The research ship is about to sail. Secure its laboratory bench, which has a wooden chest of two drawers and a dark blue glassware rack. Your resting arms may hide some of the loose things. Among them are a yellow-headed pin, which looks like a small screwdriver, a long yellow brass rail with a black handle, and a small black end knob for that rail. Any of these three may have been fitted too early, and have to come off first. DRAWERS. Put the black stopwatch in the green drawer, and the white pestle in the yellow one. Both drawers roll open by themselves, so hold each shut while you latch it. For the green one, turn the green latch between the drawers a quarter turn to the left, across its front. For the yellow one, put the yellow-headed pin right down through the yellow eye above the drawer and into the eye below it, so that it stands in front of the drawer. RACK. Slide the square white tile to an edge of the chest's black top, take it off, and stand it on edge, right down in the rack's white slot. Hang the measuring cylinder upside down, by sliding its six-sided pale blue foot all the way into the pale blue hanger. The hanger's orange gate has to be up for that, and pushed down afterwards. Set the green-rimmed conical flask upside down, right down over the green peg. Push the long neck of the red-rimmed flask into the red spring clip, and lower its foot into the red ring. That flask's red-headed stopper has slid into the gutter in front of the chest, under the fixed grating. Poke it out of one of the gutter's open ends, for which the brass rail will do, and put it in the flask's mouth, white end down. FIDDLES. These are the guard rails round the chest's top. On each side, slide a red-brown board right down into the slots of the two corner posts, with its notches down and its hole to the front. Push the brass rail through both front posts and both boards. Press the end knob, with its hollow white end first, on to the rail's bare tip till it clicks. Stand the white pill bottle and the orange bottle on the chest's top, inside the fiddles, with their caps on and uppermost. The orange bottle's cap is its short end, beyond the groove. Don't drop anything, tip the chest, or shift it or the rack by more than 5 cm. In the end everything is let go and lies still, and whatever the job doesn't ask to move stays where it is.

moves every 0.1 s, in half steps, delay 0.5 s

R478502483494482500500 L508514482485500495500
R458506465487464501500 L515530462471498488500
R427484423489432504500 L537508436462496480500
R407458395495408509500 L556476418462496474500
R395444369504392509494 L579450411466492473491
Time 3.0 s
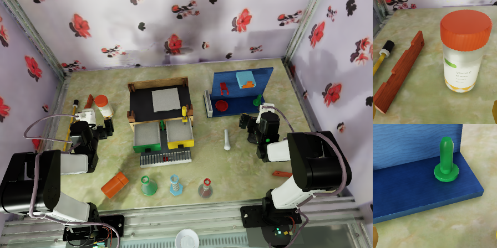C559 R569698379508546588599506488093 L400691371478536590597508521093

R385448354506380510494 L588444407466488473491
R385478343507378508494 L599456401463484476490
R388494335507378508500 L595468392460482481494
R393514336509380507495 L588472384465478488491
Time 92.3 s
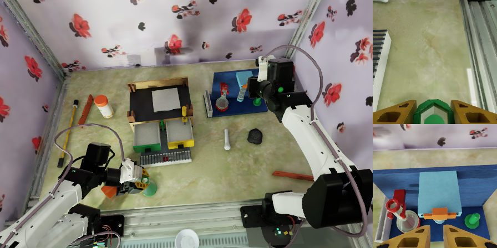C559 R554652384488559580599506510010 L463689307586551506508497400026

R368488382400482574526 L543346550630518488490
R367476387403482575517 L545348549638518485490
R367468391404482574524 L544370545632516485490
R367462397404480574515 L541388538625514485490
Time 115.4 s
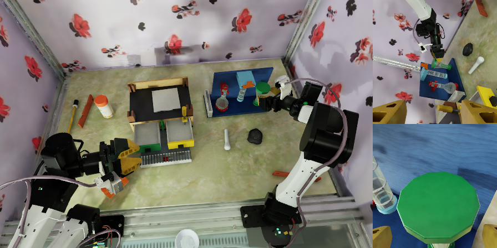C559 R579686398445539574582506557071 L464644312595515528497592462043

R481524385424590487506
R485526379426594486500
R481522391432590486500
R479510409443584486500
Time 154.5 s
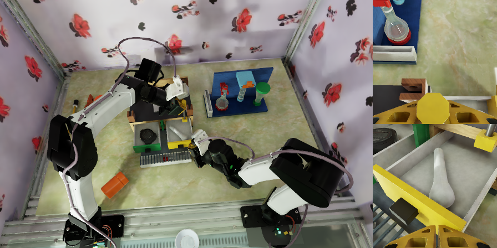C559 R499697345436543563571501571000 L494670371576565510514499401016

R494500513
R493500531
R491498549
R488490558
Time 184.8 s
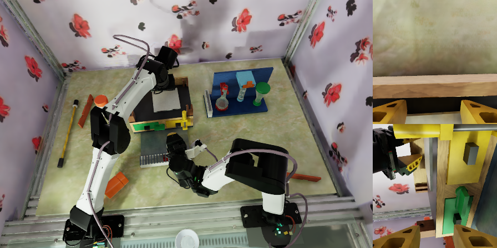C559 R481685349468515594504599486025 L469686410495586551599499511043

L497536471484502504500
L502538461483504505500
L503540454481504505500
L505542447479506506500
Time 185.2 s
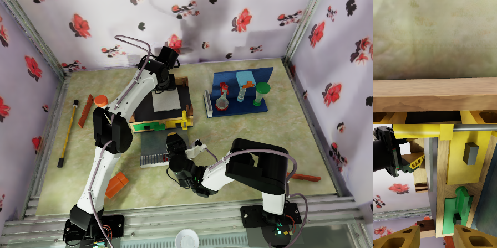C559 R481685349468515594504599486025 L470687411495587550599500511043

L501542437479506506500
L502542424479506506500
L504540412479508506500
L504542402475508508500
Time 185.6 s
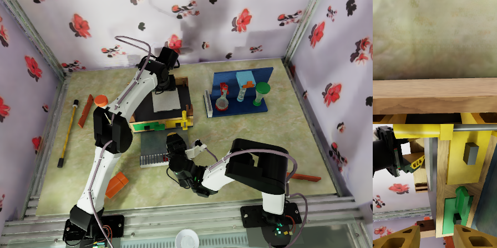C559 R481685349468515594504599486025 L470688411495587550599500511043

L506542395471510509500
L507542392472512511500
L507544392470512512500
L505546393470512512500
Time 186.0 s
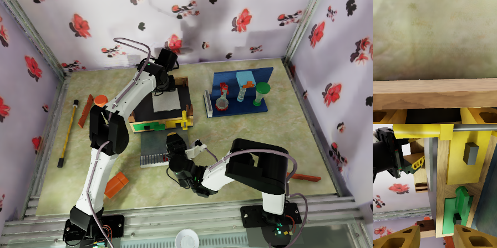C559 R481685349468515594504599486025 L469688410496585553599498511043

L506548399470512512500
L503548402470512512500
L503550404468510511500
L501550405468510511500
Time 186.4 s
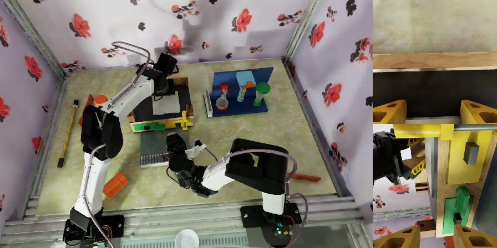C559 R481685349468515594504599486025 L470687404497584554599497510043

L501550403467510509500
L500552401465510509500
L500550408465510509500
L498550417467508509500
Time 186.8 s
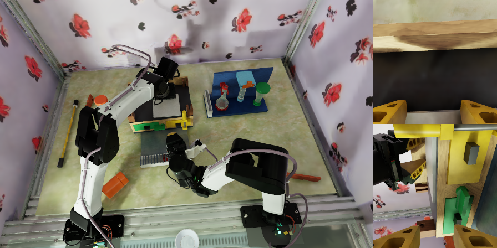C559 R481685349468515594504599486025 L470686401497583555600498509043

L496550420467508509500
L496550420467508509500
L496550420467508509500
L496550420467508509500
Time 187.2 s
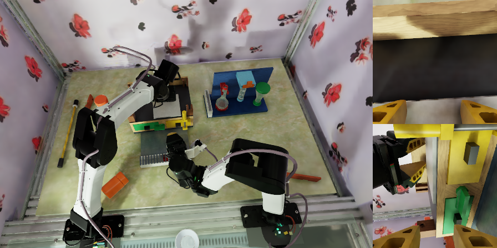C559 R481685349468515594504599486025 L471686398497584555600499507043

L496550420467508509500
L496550420467508509500
L497550422467508509500
L496534439473506508500
L493518455479504506500
L494500472484504504500
L495484487491502504500
L498472505498502501500
L498464518504500499500
L496474506494502500500
L492488490484506502500
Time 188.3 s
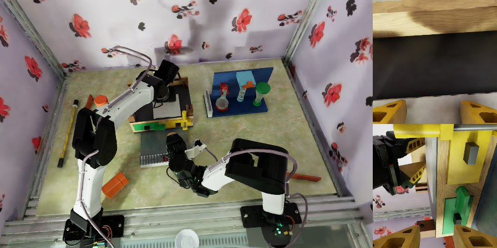C559 R481685349468515594504599486025 L471686397497584554600499507043

L491498478475508503500
L492506469470512505500
L494520474469512504500
L493534481467512504500
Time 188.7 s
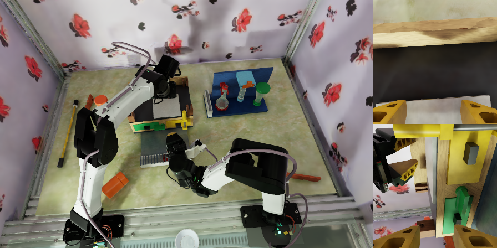C559 R481685349468515594504599486025 L472681400498583555600497507043

L492536480474510504500
L493528477480508504500
L495516472484508504500
L499508475488506503500
